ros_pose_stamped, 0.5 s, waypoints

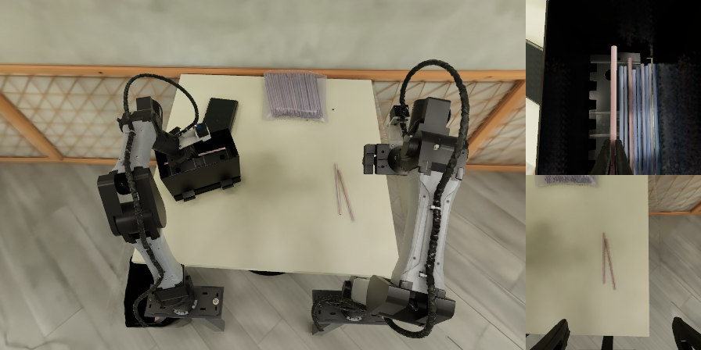R 274 -268 318, 49 1 -87, 1 -100 -1, 93. L 400 235 144, 26 -46 -85, -93 -35 -9, 6. Camera -138 -5 952, 50 3 -86, 3 -100 -1
right_pose: {position: {x: 0.2744, y: -0.2684, z: 0.3179}, orientation: {x: -0.967, y: -0.002, z: -0.253, w: 0.006}}
right_gripper: {position: 0.0932}
left_pose: {position: {x: 0.4005, y: 0.2349, z: 0.1442}, orientation: {x: 0.783, y: -0.557, z: 0.249, w: 0.119}}
left_gripper: {position: 0.0060}

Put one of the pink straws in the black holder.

right_pose: {position: {x: 0.2743, y: -0.2683, z: 0.3179}, orientation: {x: -0.967, y: -0.002, z: -0.253, w: 0.006}}
left_pose: {position: {x: 0.3937, y: 0.2299, z: 0.1045}, orientation: {x: 0.789, y: -0.546, z: 0.223, w: 0.170}}
left_gripper: {position: 0.0172}
